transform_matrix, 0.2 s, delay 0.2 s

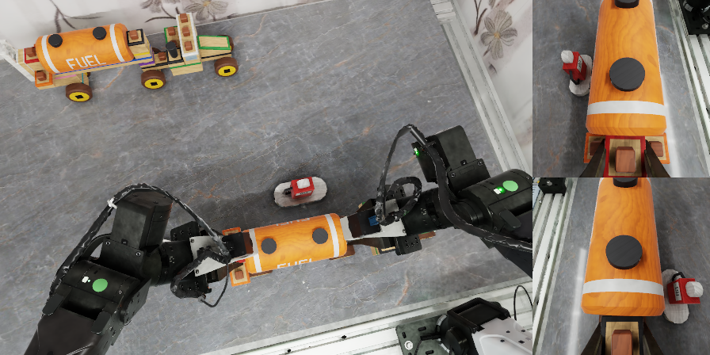R 209 -149 143, 2 72 -70, 100 0 3, 31. L 216 50 143, -1 -71 -70, -100 3 -1, 31. Camera 162 7 759, 26 -6 -96, -22 -98 0
right matrix: -0.018 1.000 0.024 0.209 0.697 -0.005 0.717 -0.149 0.717 0.029 -0.697 0.143; gripper: 0.031
left matrix: -0.034 -0.999 -0.013 0.216 -0.704 0.033 -0.709 0.050 0.709 -0.015 -0.705 0.143; gripper: 0.031

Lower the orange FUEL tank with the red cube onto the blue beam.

right matrix: -0.025 0.999 0.031 0.210 0.695 -0.005 0.719 -0.149 0.719 0.040 -0.694 0.144; gripper: 0.000
left matrix: -0.028 -1.000 -0.002 0.213 -0.700 0.021 -0.714 0.052 0.713 -0.019 -0.700 0.144; gripper: 0.000
